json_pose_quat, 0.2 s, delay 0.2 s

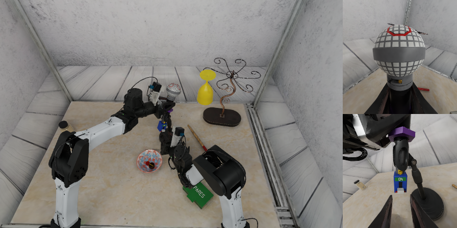R 405 -40 137, 91 42 -3, 38 -85 -37, 36. L 497 -62 260, 49 -85 -17, -84 -52 17, 31. Camera -131 -80 895, 66 2 -75, 2 -100 -1
{"right": {"position": [0.405, -0.040, 0.137], "rotation": [0.276, -0.717, -0.019, -0.639], "gripper": 0.036}, "left": {"position": [0.497, -0.062, 0.260], "rotation": [0.371, 0.692, -0.323, 0.529], "gripper": 0.031}}

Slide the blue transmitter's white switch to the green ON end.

{"right": {"position": [0.418, -0.036, 0.140], "rotation": [0.299, -0.710, -0.016, -0.638], "gripper": 0.027}, "left": {"gripper": 0.017}}
